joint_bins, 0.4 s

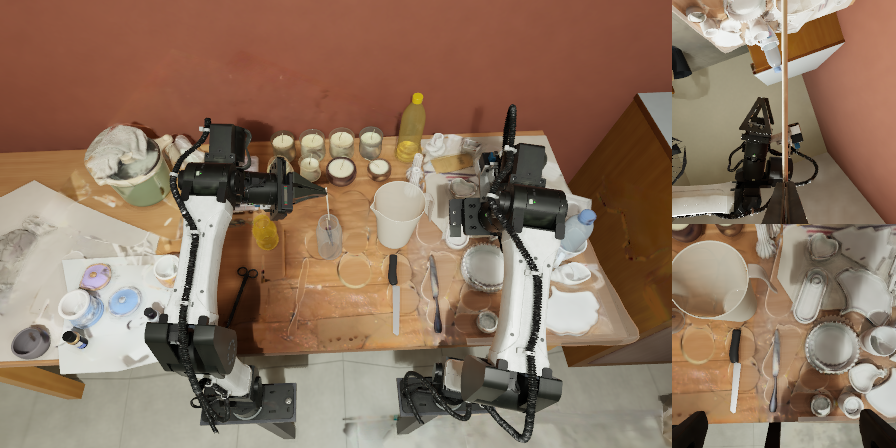R joints -13 76 98 -84 -6 -11, 271 -266 319, 47 -1 -88, -2 -100 0, 94. L joints -5 90 103 -72 67 -103, 305 36 385, 12 -93 -34, 95 0 32, 2. Camera -139 13 1000, 52 0 -85, -4 -100 -2

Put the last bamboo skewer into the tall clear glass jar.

128 128 128 128 128 128 255 129 133 101 146 130 132 0
